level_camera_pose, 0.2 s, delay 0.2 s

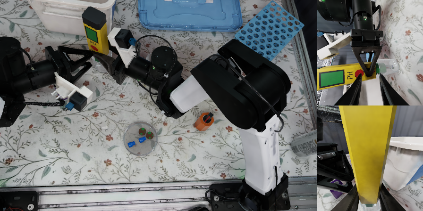R -82 595 367, -89 2 46, 46 1 89, 35. L -110 593 332, 80 27 53, -18 96 -21, 37. Camera 694, 11 93 35, 99 -11 0
R480649342411502546546501589035 L472648333580527553482596479037

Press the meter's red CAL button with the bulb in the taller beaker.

R480649342412502547547501588000 L473648333581526553482596480036
